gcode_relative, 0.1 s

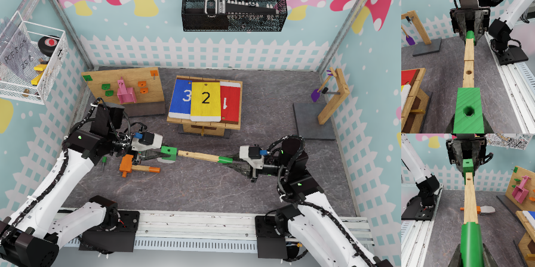R 145 -88 244, 11 99 -10, 99 -10 12, 18. L 158 91 270, -1 -93 -37, -98 8 -16, 20. Camera -139 -19 922, 48 2 -87, 4 -100 0

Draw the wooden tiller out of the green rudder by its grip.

T1 G91 G1 X-0.2 Y-1.6 Z0.4 A0.1 B0.1 C0.1 S0.0
T2 G91 G1 X0.8 Y0.2 Z0.1 A0.0 B0.0 C0.0 S0.0
